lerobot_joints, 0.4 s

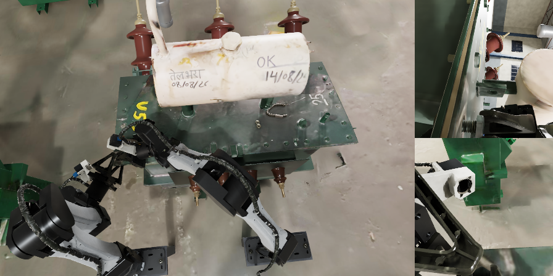R joints 45 135 89 14 -40 -16, 342 267 26, 1 92 -40, 99 -5 -9, 15. L joints 35 114 15 83 62 -80, 327 278 24, 88 -46 -13, 15 1 99, 77. Camera 58 -22 803, 38 -2 -92, -10 -100 -1
{"right_j1.pos": 45.3, "right_j2.pos": 134.6, "right_j3.pos": 89.3, "right_j4.pos": 14.1, "right_j5.pos": -39.7, "right_j6.pos": -15.6, "right_grip.pos": 16, "left_j1.pos": 34.8, "left_j2.pos": 113.5, "left_j3.pos": 15.0, "left_j4.pos": 82.6, "left_j5.pos": 62.0, "left_j6.pos": -80.4, "left_grip.pos": 82}

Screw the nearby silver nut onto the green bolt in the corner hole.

{"right_j1.pos": 46.4, "right_j2.pos": 134.4, "right_j3.pos": 89.9, "right_j4.pos": 4.3, "right_j5.pos": -35.8, "right_j6.pos": -15.5, "right_grip.pos": 0, "left_j1.pos": 34.9, "left_j2.pos": 114.9, "left_j3.pos": 15.0, "left_j4.pos": 87.1, "left_j5.pos": 61.1, "left_j6.pos": -81.0, "left_grip.pos": 82}
